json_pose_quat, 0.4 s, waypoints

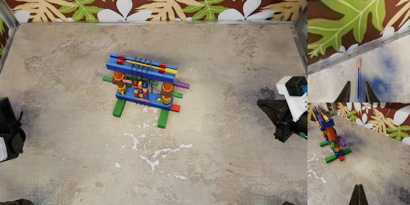R 277 -265 185, 69 60 -41, 66 -75 0, 0. L 268 492 45, 36 74 -57, 90 -43 1, 22. Camera -6 -5 720, 48 1 -88, 1 -100 -1
{"right": {"position": [0.277, -0.265, 0.185], "rotation": [0.191, -0.786, -0.295, -0.508], "gripper": 0.000}, "left": {"position": [0.268, 0.492, 0.045], "rotation": [0.246, -0.748, -0.473, -0.395], "gripper": 0.022}}

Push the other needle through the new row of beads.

{"right": {"rotation": [0.192, -0.786, -0.295, -0.508]}, "left": {"position": [0.272, 0.499, 0.034], "rotation": [0.243, -0.750, -0.471, -0.395]}}
